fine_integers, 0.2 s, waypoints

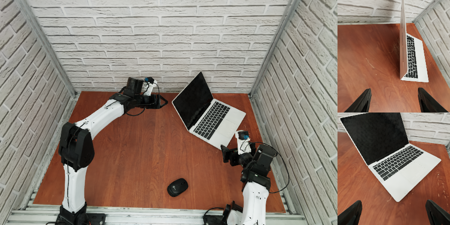R 286 -337 151, 87 23 -43, 26 -97 -1, 88. L 500 -14 191, 44 -69 -57, -45 -72 53, 65. Camera -133 -76 900, 63 2 -78, 2 -100 -2
28564,-33730,15101,-25186,-3189,-15906,8780,50039,-1435,19089,22706,-3463,7964,6537

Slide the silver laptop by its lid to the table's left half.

28526,-33749,15150,-25177,-3285,-15956,8780,49954,-2974,19199,22557,-3606,7531,6434
